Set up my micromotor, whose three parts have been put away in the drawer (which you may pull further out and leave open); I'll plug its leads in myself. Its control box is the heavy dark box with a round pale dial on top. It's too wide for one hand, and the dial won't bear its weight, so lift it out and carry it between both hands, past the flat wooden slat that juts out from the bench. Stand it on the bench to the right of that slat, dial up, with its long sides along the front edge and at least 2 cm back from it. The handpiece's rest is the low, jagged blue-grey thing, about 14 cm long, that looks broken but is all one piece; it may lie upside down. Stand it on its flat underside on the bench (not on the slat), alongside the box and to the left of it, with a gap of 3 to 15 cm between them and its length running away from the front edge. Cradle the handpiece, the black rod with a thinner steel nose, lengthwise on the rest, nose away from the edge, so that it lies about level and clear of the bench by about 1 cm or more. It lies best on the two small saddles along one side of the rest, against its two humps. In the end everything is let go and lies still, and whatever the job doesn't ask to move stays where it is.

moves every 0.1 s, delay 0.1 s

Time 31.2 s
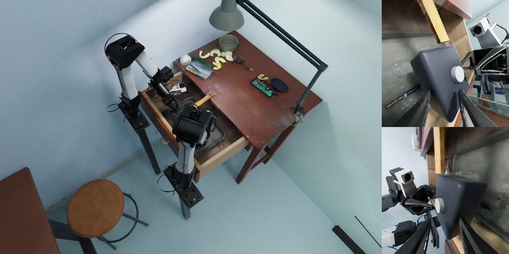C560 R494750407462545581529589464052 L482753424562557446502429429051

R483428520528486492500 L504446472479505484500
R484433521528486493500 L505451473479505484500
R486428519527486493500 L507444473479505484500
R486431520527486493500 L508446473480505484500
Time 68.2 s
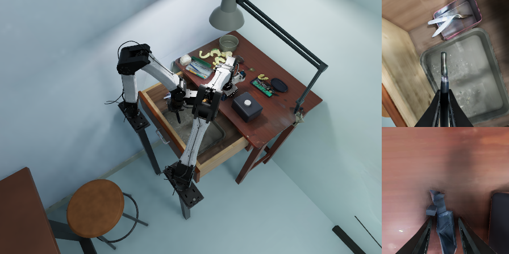C560 R554751446530593522555502417050 L479755426488595529598507517015

R495459492 L514447514502522499500
R493447487 L516452514502523498500
R492438483 L517459514502522498500
R492432480503500499500 L514467512502521498500
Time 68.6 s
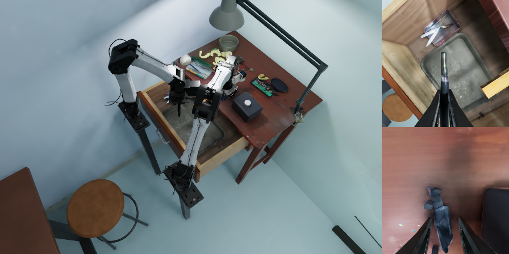C560 R553748443529594519555500416050 L483743429495595530600506498015

R492429474504500499500 L516471512501520498500
R492435468504500499500 L521471512501520496500
R492444465 L524470512501519494500
R493453461 L527471511501520494500
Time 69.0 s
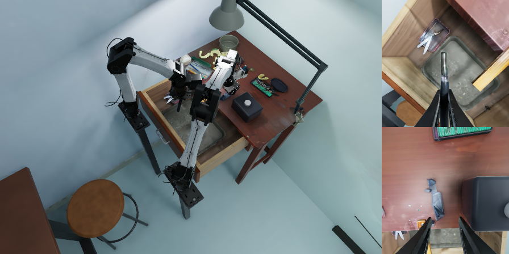C560 R552734436530593520554501416050 L487738433499595531597508479015

R494459459503498500500 L528472511500520493500
R495463459503498499500 L530473510499519493500
R498463462505498498500 L532476509499519493500
R498464463506498498500 L534478508499520492500
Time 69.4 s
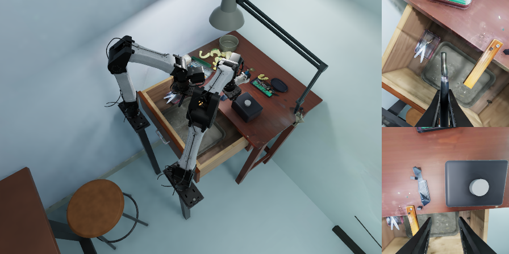C560 R551728423528594517553499415050 L492734436504595531593508464015

R498466463506498498500 L534481507498520493500
R498467462506497498500 L538482508498520493500
R497469462506497498500 L543481508498520492500
R496471463506497498500 L545481507499519491500
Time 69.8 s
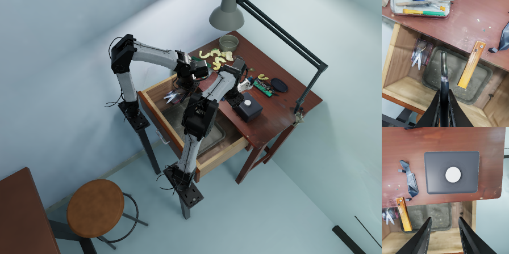C560 R552723408529594517552499415050 L499731439509596527584507446015

R495473462505496498500 L548483506499519491500
R494474461505495498500 L551485506499519492500
R493476461504495498500 L552486507499519492500
R492477461504494498500 L553486507499518491500
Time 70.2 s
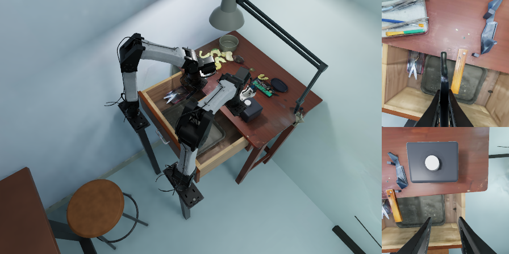C560 R552720396528594517553500415050 L509731441513596524575506434015

R491479461504494498500 L552486506499518491500
R490482462503494498500 L551486505499517491500
R491484474503494498500 L541485503499513491500
R491485479503494499500 L528484502499509491500
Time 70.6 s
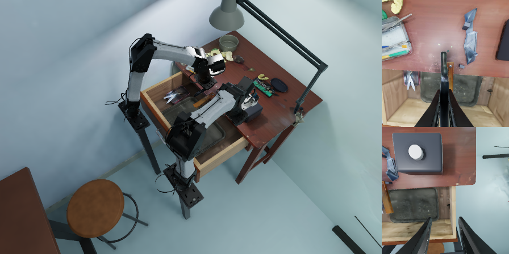C560 R552717382529594519554500416050 L521732444517596521563505422015

R490487481502494499500 L518482501499505492500
R490489479502495500500 L516482501499503491500
R489487481502496499500 L515482501499501491500
R490487485503496499500 L515483501499501491500
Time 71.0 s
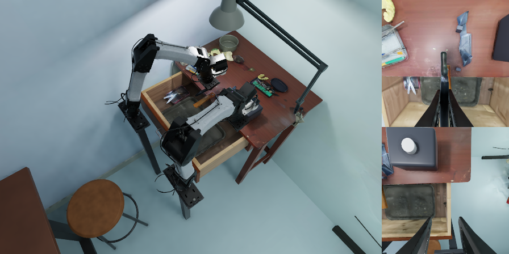C560 R551716375529594519556500417050 L525732444518597519557505418015

R490488488502496499500 L515483502499500491500
R490489489502496500500 L514483502500500492500
R490489490502497500500 L512485502500500493500
R490490489502497500500 L507489500500500495500
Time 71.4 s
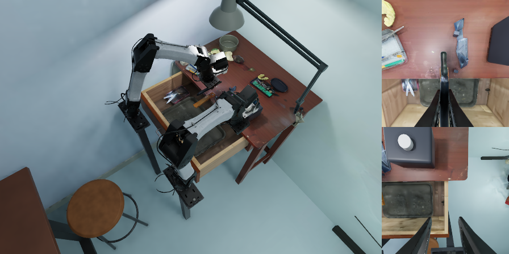C560 R551715371529594519557499418050 L527731444522596518557502418015

R490489490503497499500 L503492500500500497500
R490489493503497499500 L500493500
R491489496503498499500 L500494500
R491490498503498499500 L499495500
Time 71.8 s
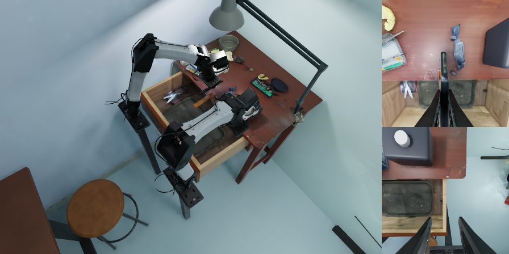C560 R551715369529594519558499418050 L528730444524595517557500418015

R491491498503498500500 L499497501
R491491498503498500500
R492490499503498499500
R493491499
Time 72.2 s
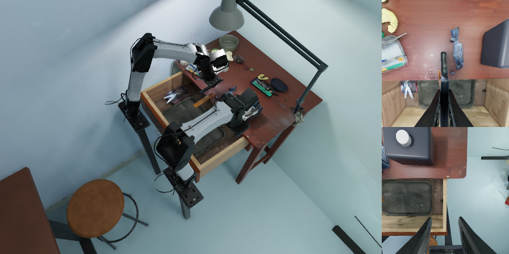C560 R550714369529594521558500419050 L528728444526595518557500418015

R495495499
R497499500 L499502500
R498502501
hold
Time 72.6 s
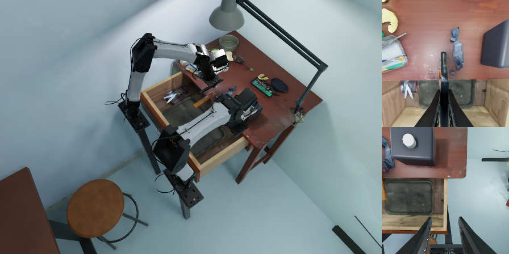C560 R549712368529593523559501419050 L528728444526595518557500418015

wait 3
L508507502
L516512504
L528519507
L537528509
L532529508
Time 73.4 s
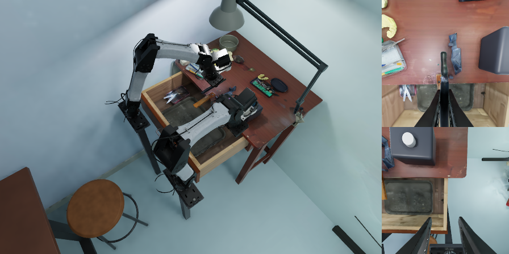C560 R549712368529593522559501419050 L532728445527595518557499418015

L529529508
L525525507
L525523507
L518521505
